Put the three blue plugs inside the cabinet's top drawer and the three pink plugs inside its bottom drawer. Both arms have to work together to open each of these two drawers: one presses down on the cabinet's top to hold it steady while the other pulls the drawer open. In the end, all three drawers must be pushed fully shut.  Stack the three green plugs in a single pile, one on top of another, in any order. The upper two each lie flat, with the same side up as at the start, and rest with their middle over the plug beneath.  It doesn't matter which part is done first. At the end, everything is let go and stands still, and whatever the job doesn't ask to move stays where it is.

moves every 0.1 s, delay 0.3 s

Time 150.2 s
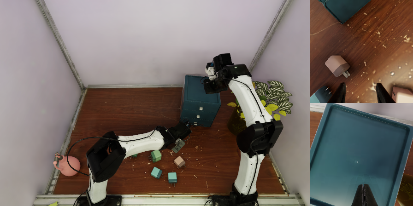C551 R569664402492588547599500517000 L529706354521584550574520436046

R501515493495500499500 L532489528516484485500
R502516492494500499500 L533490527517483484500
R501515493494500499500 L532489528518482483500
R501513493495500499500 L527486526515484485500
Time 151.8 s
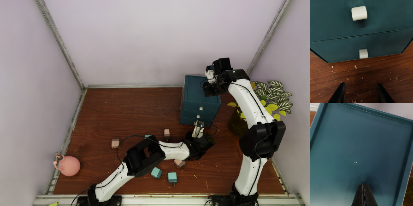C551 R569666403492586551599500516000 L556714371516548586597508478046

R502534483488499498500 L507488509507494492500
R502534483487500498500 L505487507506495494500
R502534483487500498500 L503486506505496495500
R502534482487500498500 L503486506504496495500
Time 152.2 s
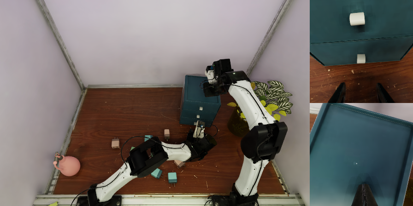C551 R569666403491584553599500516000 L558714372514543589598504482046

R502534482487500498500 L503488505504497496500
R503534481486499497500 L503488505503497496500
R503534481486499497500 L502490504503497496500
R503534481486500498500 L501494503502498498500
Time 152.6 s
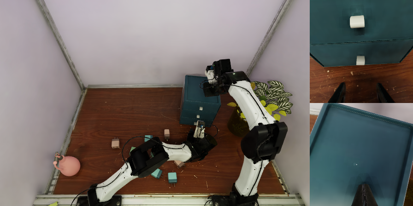C551 R569666403491584554599500516000 L558713373514541590599503483046

R503534481486500498500
R503534481486500497500
R502534481486500497500
R503534481486500498500
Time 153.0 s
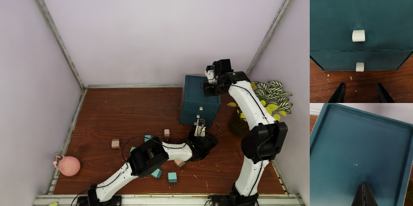C551 R569666403491584554599500516000 L559710374513538592599500486046

R502534481486499498500
R502534481486499498500
R503534481486500497500 L501503505500500500494
R503534481486500497500 L502505510500501500494
R503534481486500498500 L502508517500501500493
R502534481486499498500 L502509522499501500495
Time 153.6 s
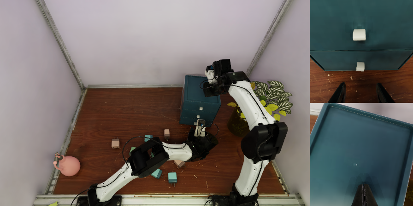C551 R569666403491584554599500516000 L559711374513538592599501486043

R502534481486499498500 L502507525499501500495
R503534481486500497500 L500504526
R503534481486500498500 L500502522
R503534481486500498500 L501502516499502502500
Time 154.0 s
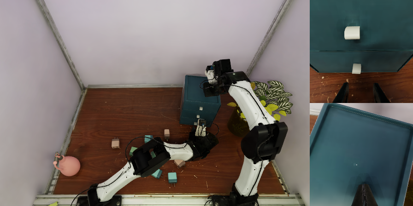C551 R569666403491584554599500516000 L561713378513537592599499486035

R502534481486500498500 L501503510499502502500
R503534481486500497500 L499504506498502503500
R503534481486500497500 L498505505498502503500
R503534481486499497500 L497505504498502503500
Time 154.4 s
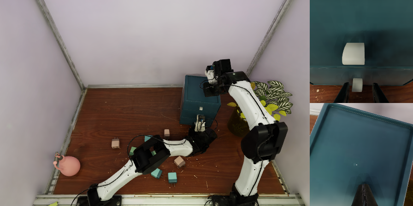C551 R569666403491584554599500516000 L562712383513536592599498487034

R502534481486499498500 L497505504498502503500
R502534481486499498500 L497505504498502503500
R503534481486500497500 L497505504498501502500
R503534481486500498500 L497504503
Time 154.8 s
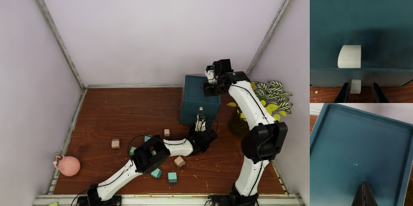C551 R569666403491584554599500516000 L562712383513536592599498486034

R503534481486500498500 L499503501499501501472
R502534481486500498500 L500501499500501501472
R502534481486500498500 L501500499500500500487
R502533481486499497500 L503500498500501499491
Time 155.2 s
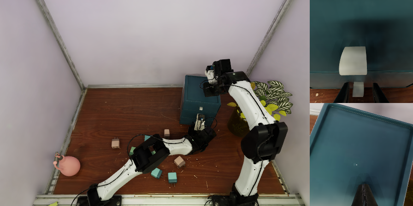C551 R569666403491584554599500516000 L561713384513538592599500486020

R502533481486499497500 L503500498500501499491
R502534481486500497500 L503500498500501499491
R502534481486499497500 L501501490498501499490
R502534481486499498500 L499501481497501500490
R502534481485499498500 L495501468492500501490
R502534481485500497500 L493502455488500501490
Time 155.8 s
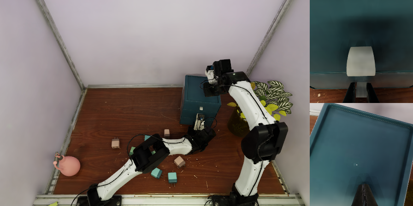C551 R569666404491584554599500516000 L560713385512538592599501486017

R502533481485499497500 L494502460488500501490
R502533481486499497500 L493502456485500501490
R502533482486499498500 L492503452482500501490
R502533482486500498500 L493502457483500500490
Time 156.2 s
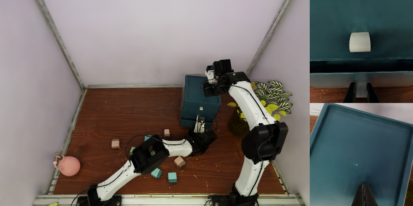C551 R569666404491583554599500516000 L559713377512543590599502486017

R502533481486499497500 L492503453481500500490
R502533481485499497500 L491503449479500500490
R502533481485499497500 L492502457481500499490
R502533481485499497500 L491502453480500499490
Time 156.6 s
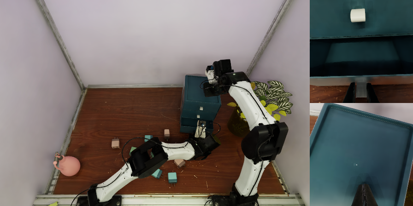C551 R569666404491583554599500516000 L558714368510552585599504486016

R502533482486499498500 L491503450479499499490
R502533482486499498500 L492502457482499499490
R502533482486499497500 L492502459484499499490
R502533481486499497500 L493501462485499498490
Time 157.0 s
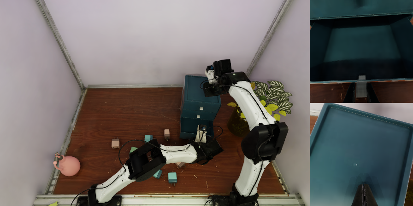C551 R569666404491583554599500516000 L557714357510563577599504485016

R502533481485499497500 L494501469486499498490
R502533481485499497500 L494501476488499498490
R502533481485499497500 L496501482490499497490
R502533482486499498500 L496501485490499497490
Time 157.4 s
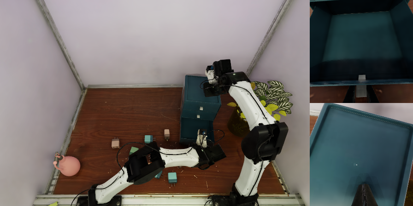C551 R569666404491583554599500516000 L556714349508568573599504485016

R502533482486499497500 L496501485491499497525
R502533482486499497500 L496500485491499497525
R502533481486500497500 L496499489494499499519
R502533481486499497500 L496492498
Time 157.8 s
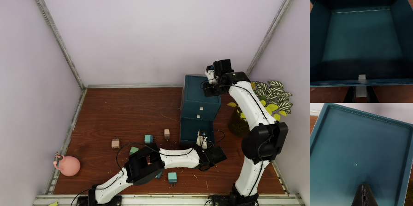C551 R569666404491583554599500516000 L556715347509571570599502485021

R502533481485499497500 L498487504504499500500
R502534481485499498500 L500486506505500499500
R502524481487499498500 L500489506505500500500
R502514481488499498500 L500494506505500501500
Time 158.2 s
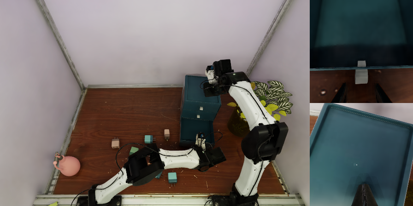C551 R569666404491583554599500516000 L555717343509578562599500485040

R502499480490499498514 L498492500504500501500
R501484480493499498505 L497488494
R501483483495499499500 L497489492
R495475478499497499507 L487480489499499501506
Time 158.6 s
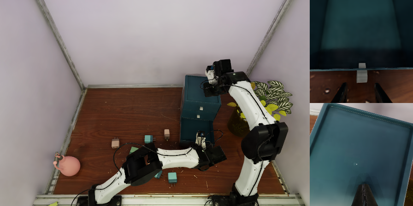C551 R569666402492585552599500516003 L555714344510576565599499486040

R490471470500495498514 L475474487496498502506
R485475460499493497530 L463473489494496504512
R481475453501491497523 L458474491492496504510
R479479449501490497512 L457480493491496504506
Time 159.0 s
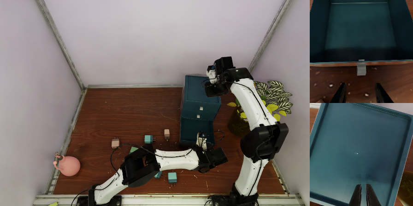C551 R570664397492589546599500517014 L553708340510575565599500485045

R487485462501493497500 L467495494491497504500
R488495467500494496515 L466500498491496504508
R488505467499494495515 L463501500490496504508
R484511461498492494508 L455498499489496504505
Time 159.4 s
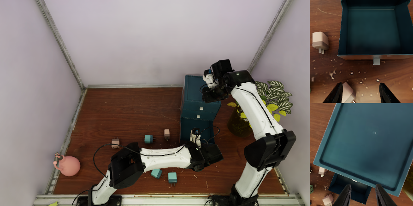C551 R563659384489589544597499526036 L542697337508578562599500488055

R487502471501494496500 L465496500490496502500
R487500474503494497509 L466496500491497500507
R488505475503495498509 L464500500490497501506
R485512469502494497505 L457504500489497502500
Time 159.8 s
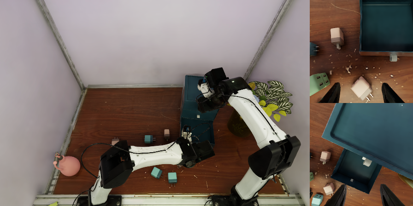C551 R558666373491593536594496533051 L530695338503582558600502491062

R486507477503495498500 L467502501490498501500
R486507480503495499505 L467503501490498500505
R486509480503496499505 L465506500490499500505
R484515474502495499500 L458508501489499501500
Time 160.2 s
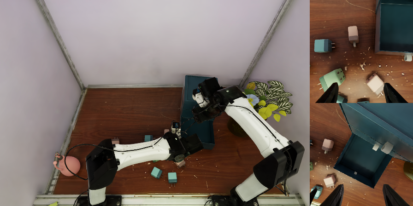C551 R554672363493595532591494541059 L519692339501585553600501496068

R487510479502496499500 L468506501491499500500
R487510481502497500500 L471506502491500500500
R486512481503497501500 L469509502490500500500
R484518475501495500500 L461511503489500500500
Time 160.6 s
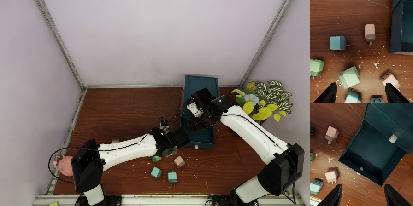C551 R550679355493596528588493547064 L507692340500588547600500500072

R487512480502496501500 L469509502491500499500
R486511483502497502505 L471508502492501499506
R485513481502497502505 L471510503491502498506
R482519476501496502500 L464513505491501499500
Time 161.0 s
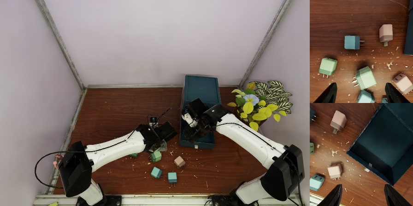C551 R546687347494597524585492552064 L495692342499591542600500503072

R485513481501497502500 L472511504492501498500
R485513482501497503500 L475511504493502498500
R483514480501497505500 L474512506492502497500
R481521474499496505500 L466515508492501498500
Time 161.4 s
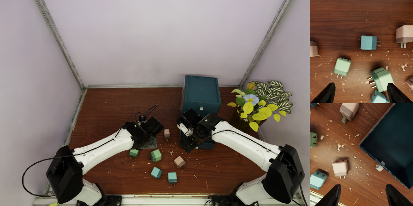C551 R542695339494598520582493557068 L483694344498593537600500506078

R484514479499497505500 L475512506493502498500
R484508485500498506500 L477512505494503497500
R484506488501499506500 L475512507494503497500
R485510484500498505500 L466515509493501497500
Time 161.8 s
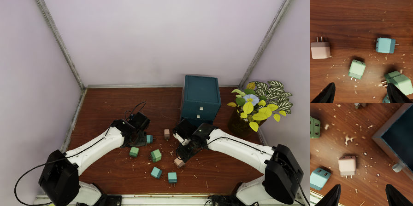C551 R538703332493598516579495561068 L471697346497595532600500509078

R489507486500499504500 L476512507495502498500
R492501493500500504500 L478512507495503498500
R494497498501500504500 L480512507495504498500
R496496499501500503500 L476513508495503498500
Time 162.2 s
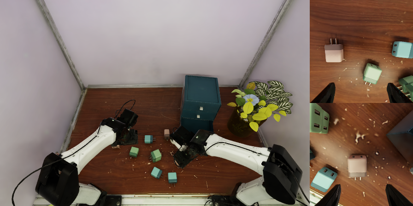C551 R535707328490598515578498563068 L460699348496596527599500512078

R497496499 L478514507495502498500
R499497498 L487515504495503498500
R499497498 L491514504496503498500
R499497498 L493514504496503497500
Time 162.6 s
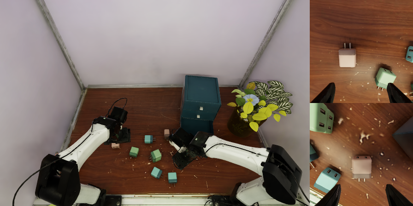C551 R534707328489598516578499562068 L452700350496597526599501512078

R499496499 L493514504496502497500
R499498500 L494513504495501497500
L496513503495501498500
L496512503496501498500
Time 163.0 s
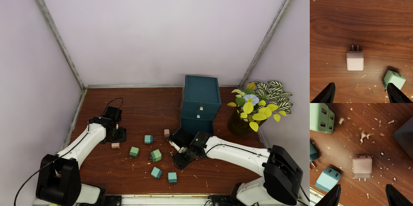C551 R534706327488598516578500562068 L448702352496597525599501511078

L495511504496501497500
L496510504497501497500
L499510503497501497500
L502509502497501497500
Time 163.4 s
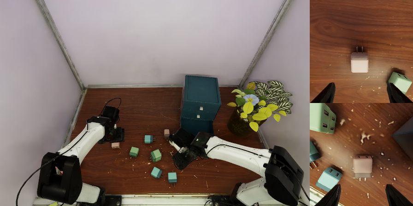C551 R534706327487598516578500562068 L446703352495597524599502511078

L503509501497501497500
L503509501497501497500
L503509501497501497500
L502508501497500497500
